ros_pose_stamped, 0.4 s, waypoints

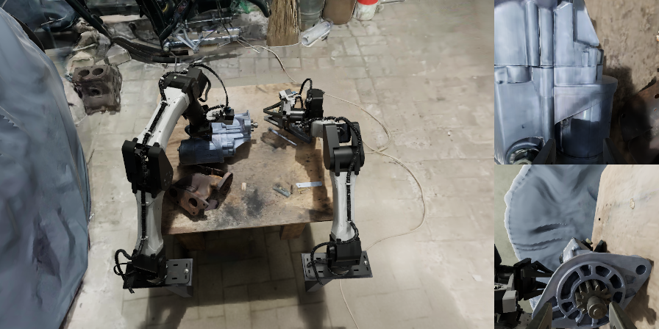R 535 -97 108, 18 98 -7, 12 -9 -99, 47. L 424 115 149, 5 -22 -97, -100 -7 -4, 39. Camera -173 -9 931, 51 -1 -86, -4 -100 -2
right_pose: {position: {x: 0.5353, y: -0.0970, z: 0.1078}, orientation: {x: -0.730, y: 0.015, z: -0.108, w: 0.674}}
right_gripper: {position: 0.0473}
left_pose: {position: {x: 0.4245, y: 0.1148, z: 0.1495}, orientation: {x: 0.726, y: -0.678, z: 0.095, w: 0.061}}
left_gripper: {position: 0.0395}

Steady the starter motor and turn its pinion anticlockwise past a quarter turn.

right_pose: {position: {x: 0.5173, y: -0.0899, z: 0.0799}, orientation: {x: -0.732, y: 0.015, z: -0.057, w: 0.679}}
right_gripper: {position: 0.0471}
left_pose: {position: {x: 0.4191, y: 0.1136, z: 0.1355}, orientation: {x: 0.735, y: -0.669, z: 0.073, w: 0.081}}
left_gripper: {position: 0.0389}
